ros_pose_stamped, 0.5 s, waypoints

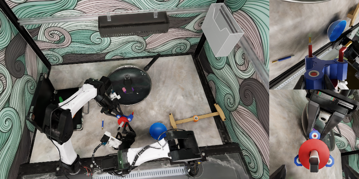R 140 28 157, 96 5 -29, 27 -53 81, 85. L 230 45 138, -41 -56 -72, 1 -79 61, 26. Camera -116 -31 968, 52 -2 -86, -9 -100 -3
right_pose: {position: {x: 0.1403, y: 0.0276, z: 0.1566}, orientation: {x: 0.694, y: 0.404, z: 0.530, w: 0.272}}
right_gripper: {position: 0.0845}
left_pose: {position: {x: 0.2297, y: 0.0448, z: 0.1380}, orientation: {x: 0.924, y: -0.064, z: -0.201, w: 0.318}}
left_gripper: {position: 0.0257}

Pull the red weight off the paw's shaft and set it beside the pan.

right_pose: {position: {x: 0.1647, y: 0.0277, z: 0.1433}, orientation: {x: 0.690, y: 0.397, z: 0.543, w: 0.267}}
right_gripper: {position: 0.0848}
left_pose: {position: {x: 0.2301, y: 0.0446, z: 0.1379}, orientation: {x: 0.924, y: -0.065, z: -0.199, w: 0.319}}
left_gripper: {position: 0.0000}
